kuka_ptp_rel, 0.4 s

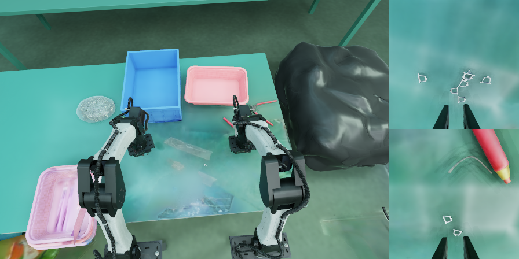R joints 4 116 80 -55 0 1, 366 -205 23, 0 1 -100, 4 -100 -1, 18. L joints -5 120 87 -59 0 -23, 384 197 25, -2 -1 -100, 31 -95 0, 17. Camera 47 -16 899, 44 -1 -90, -6 -100 -2

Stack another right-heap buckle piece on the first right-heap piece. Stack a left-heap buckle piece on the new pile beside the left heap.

R: PTP_REL {A1 -0.19, A2 0.10, A3 0.05, A4 0.09, A5 -0.39, A6 -0.43}
L: PTP_REL {A1 -0.09, A2 -0.22, A3 -0.30, A4 0.28, A5 -0.08, A6 0.37}
L: GRIP(15.8)
